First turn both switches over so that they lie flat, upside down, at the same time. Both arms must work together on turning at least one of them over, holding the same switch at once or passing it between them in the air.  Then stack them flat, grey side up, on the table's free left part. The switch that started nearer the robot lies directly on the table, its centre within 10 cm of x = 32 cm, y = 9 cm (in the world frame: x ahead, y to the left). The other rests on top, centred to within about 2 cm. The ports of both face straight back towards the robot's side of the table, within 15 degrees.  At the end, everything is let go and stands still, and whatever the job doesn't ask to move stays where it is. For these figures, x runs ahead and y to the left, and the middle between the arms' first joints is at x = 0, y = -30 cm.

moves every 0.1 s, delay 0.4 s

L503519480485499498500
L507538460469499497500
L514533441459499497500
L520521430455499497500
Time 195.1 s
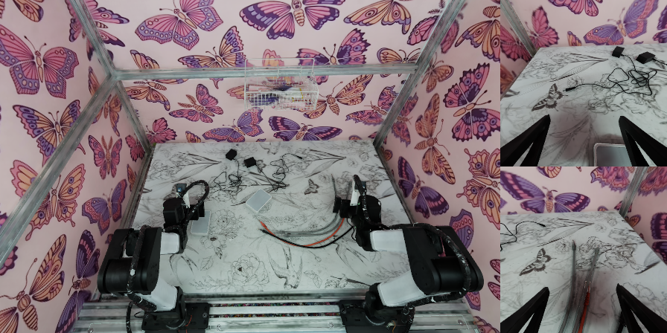C551 R598703376511546588599499489093 L442703377498542591600503500093

L522506433457499499500
L521500435459498502500
L518500453468499503500
L515498470479500503500
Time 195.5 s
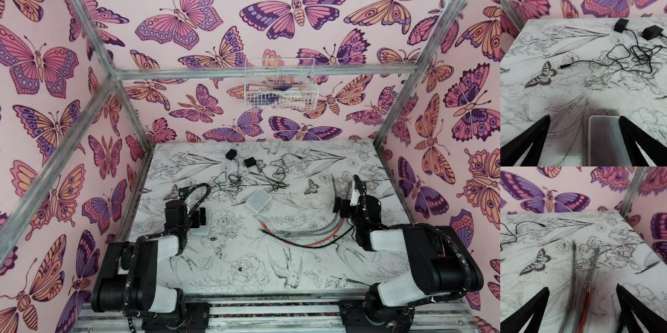C551 R598703376511546588599499489093 L446710365501566575600500498093

L505497483488499502500
L500497491494498502500
L497497495496498502500
L498496498498498502500
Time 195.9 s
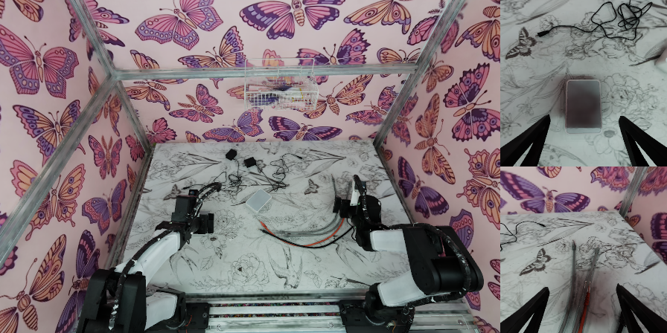C551 R598703376511546588599499489093 L454706353503585553600500495093

L499495501
L499494502
L499495503
L499498501
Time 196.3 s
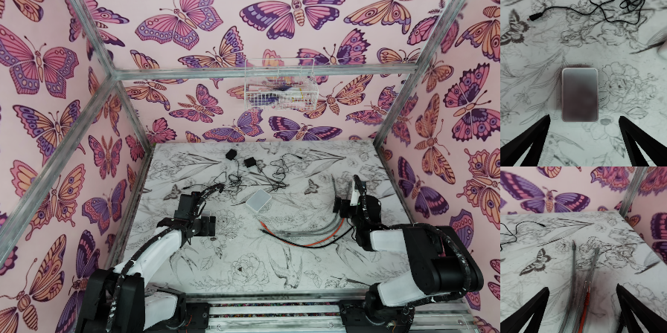C551 R598703376511546588599499489093 L455707350502588548600500495093

hold
hold
hold
hold
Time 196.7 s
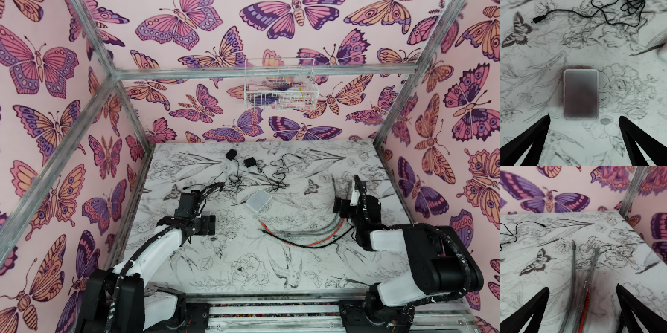C551 R598703376511546588599499489093 L454705351501587549600501497093

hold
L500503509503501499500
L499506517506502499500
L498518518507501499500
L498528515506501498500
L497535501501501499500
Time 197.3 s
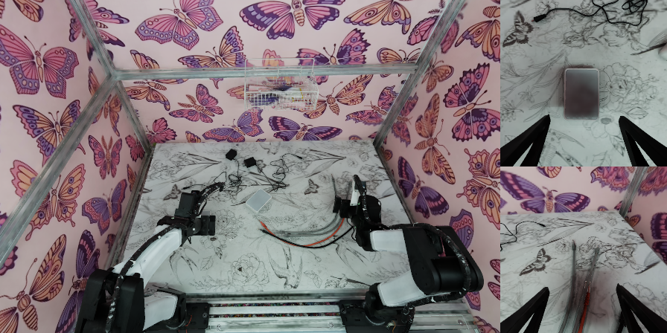C551 R598703376511546588599499489093 L454706351500588548600502497093

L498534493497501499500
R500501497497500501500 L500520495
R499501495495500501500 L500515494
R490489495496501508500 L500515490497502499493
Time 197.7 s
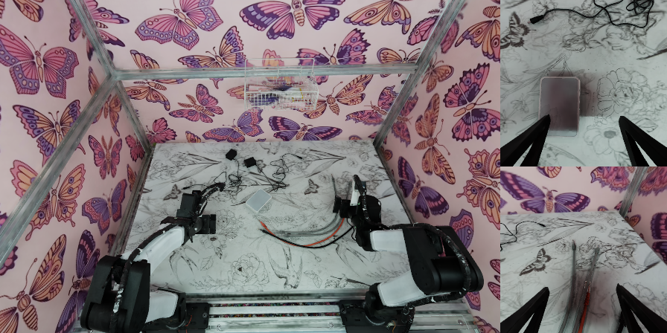C551 R598703376511546588599499489093 L453714354500587549600502498093

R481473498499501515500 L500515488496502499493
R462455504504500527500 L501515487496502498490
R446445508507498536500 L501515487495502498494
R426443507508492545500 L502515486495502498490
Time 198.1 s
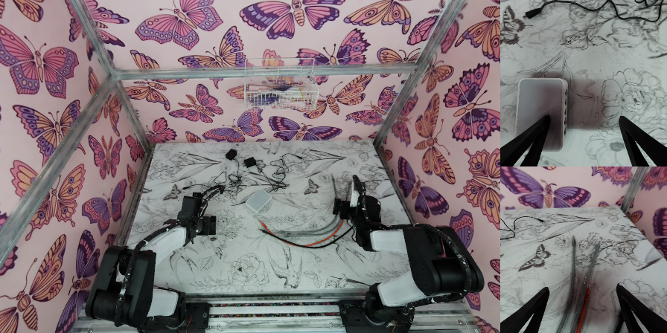C551 R597704374510551586599501488093 L453715356498585552600503498089

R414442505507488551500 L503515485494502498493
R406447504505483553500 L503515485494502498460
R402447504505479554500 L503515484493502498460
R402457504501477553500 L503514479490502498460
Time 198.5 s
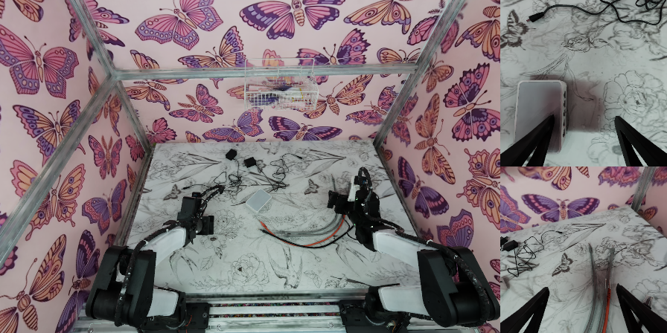C551 R583690375493545589596528494093 L452715356498584554600504498079

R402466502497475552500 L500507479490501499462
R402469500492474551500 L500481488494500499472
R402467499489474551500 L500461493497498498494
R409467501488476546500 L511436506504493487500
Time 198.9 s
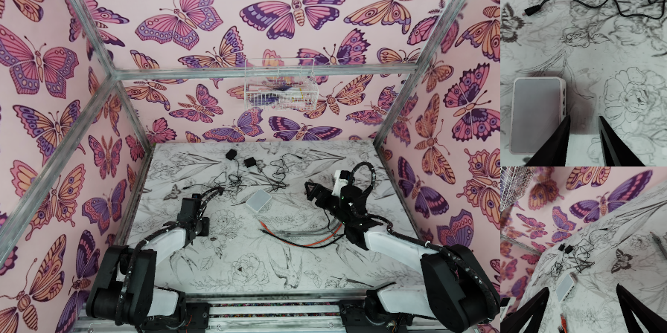C551 R549683375452532582567574510093 L453719351500589546600502496017

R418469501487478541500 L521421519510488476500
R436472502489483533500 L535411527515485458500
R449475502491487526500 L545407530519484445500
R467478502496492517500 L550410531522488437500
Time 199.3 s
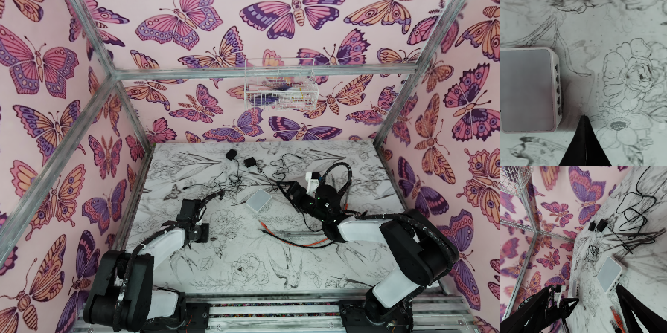C551 R522685375427520565532595506093 L454713348503591541600498497000

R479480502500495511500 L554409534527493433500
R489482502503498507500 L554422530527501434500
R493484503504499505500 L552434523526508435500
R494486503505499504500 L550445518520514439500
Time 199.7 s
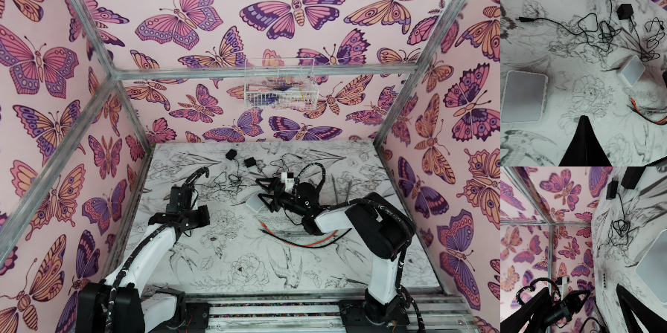C551 R505684375415509551507600494093 L465691355533576556589455510000

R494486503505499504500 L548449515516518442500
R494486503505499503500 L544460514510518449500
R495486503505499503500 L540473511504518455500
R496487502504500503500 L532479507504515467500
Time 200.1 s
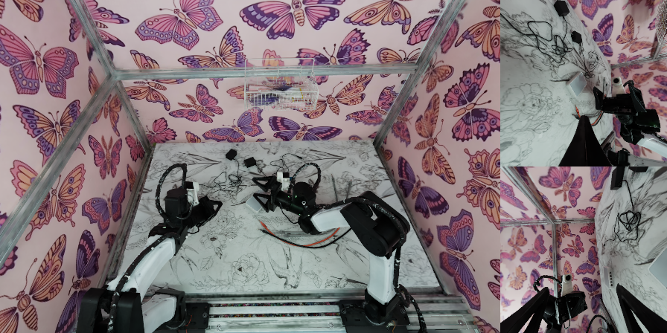C551 R504682375414507550504600493093 L480683360565541564548413506000

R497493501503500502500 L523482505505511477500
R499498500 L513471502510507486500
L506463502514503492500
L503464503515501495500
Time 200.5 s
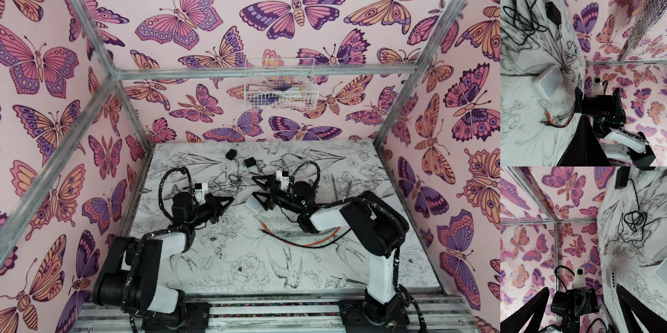C551 R502679376413503550501600497093 L490687365582517554511402514000

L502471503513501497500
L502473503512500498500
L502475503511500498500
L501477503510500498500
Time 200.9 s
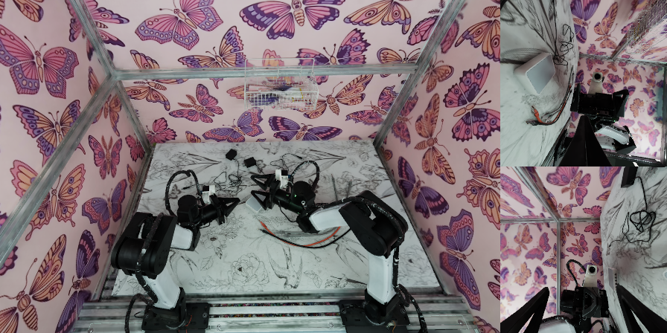C551 R502679376413502550501600497093 L492686365585510551503401514000

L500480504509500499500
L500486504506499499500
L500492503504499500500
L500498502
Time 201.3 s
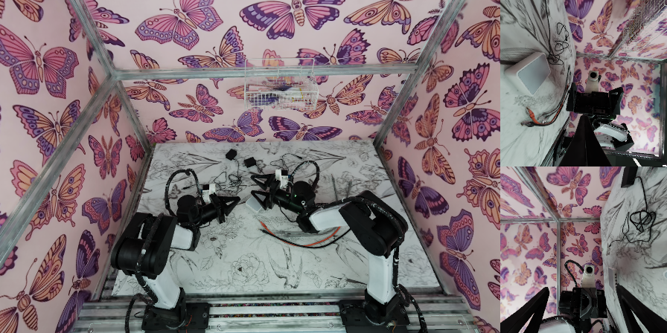C551 R502679376413502550501600498093 L493682365586506551502400508000

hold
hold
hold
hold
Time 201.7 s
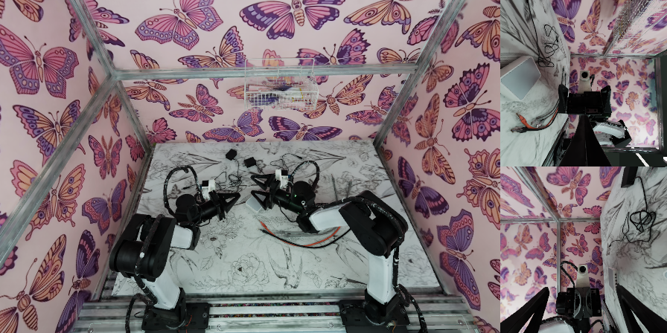C551 R502679376413502550501600498093 L493679366586502551501400503000

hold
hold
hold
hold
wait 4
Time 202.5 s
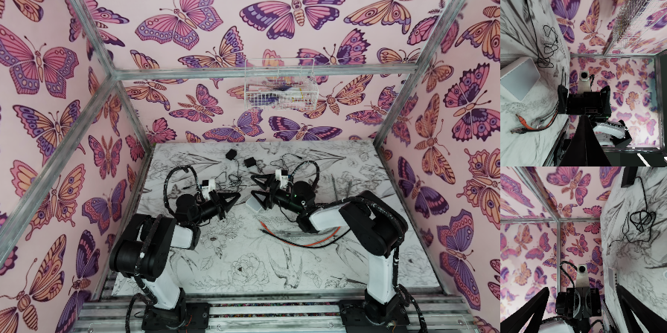C551 R502679376413502550501600498093 L493679366586503552502400503007

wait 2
L493512498498498508540
L486523497498495515540
L466533487497489530540
L449543477495485542540
L431542469495483552540
L423544465494484558528
L418554464487488562511
L417557465483491564500
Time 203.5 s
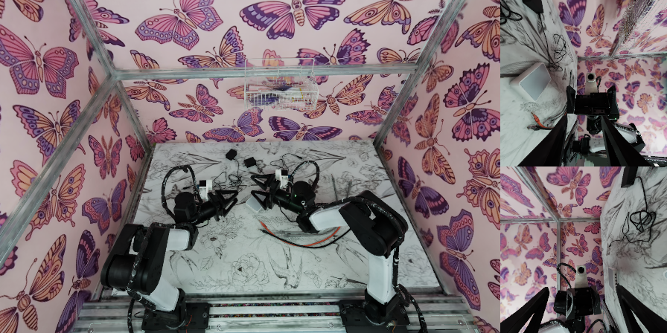C551 R502679376413502550501600498093 L486680365578517560522402500065

L417559467478499566500
L416559465474504566500
L424553472475509559500
L433546478477512551500
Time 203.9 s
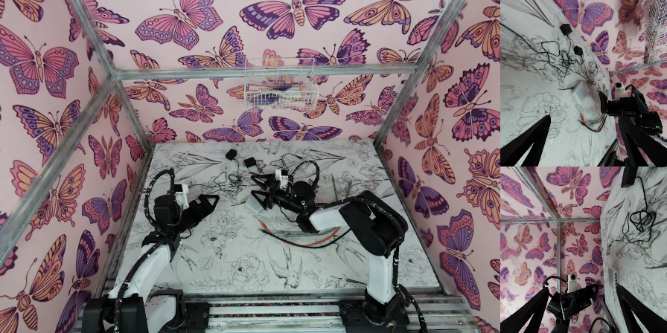C551 R502679376413502550501600498093 L462685359545551573570429506092

L455537482481510534500
L470527487486507521500
L484514491492504511500
L491508494495502505500
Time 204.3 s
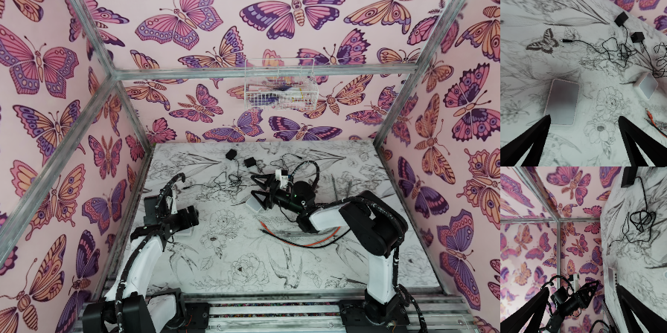C551 R502679376413502550501600498093 L437702352505582556598486511092

L494505496497500502500
L496505496497499501500
L497505496497498500500
L497504496497498500500
